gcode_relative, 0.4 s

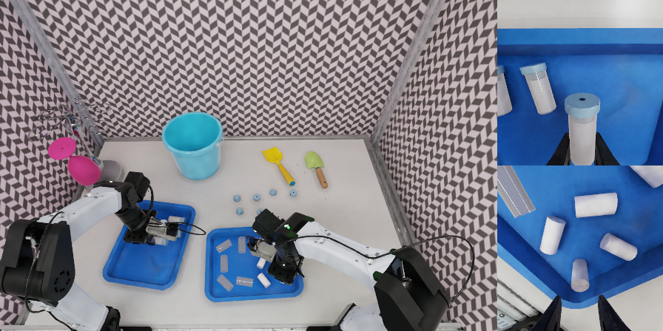R 158 -153 70, 0 -1 -100, 86 -50 0, 36. L 264 242 58, -5 -16 -99, -99 15 2, 22. Camera -124 -63 881, 64 1 -77, 0 -100 -1

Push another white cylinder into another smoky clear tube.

T1 G91 G1 X-2.5 Y-3.2 Z-23.5 A-0.2 B0.3 C-0.5 S34.8
T2 G91 G1 X4.4 Y0.8 Z-21.4 A-0.1 B-0.7 C0.0 S17.2
